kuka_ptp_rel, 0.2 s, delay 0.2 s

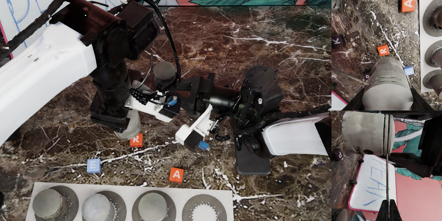R joints 26 112 46 66 -52 -95, 352 10 160, 23 97 0, -8 2 100, 2. L joints -34 109 104 -84 0 68, 295 100 159, 0 -1 -100, -97 24 0, 59. Camera 5 0 713, 48 2 -88, 1 -100 -2

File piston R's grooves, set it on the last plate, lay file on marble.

R: PTP_REL {A1 -0.33, A2 -0.02, A3 0.16, A4 -0.18, A5 -0.33, A6 0.01}
R: GRIP(0.0)
L: PTP_REL {A1 0.04, A2 0.01, A3 0.02, A4 0.03, A5 0.04, A6 -0.18}
L: GRIP(18.6)
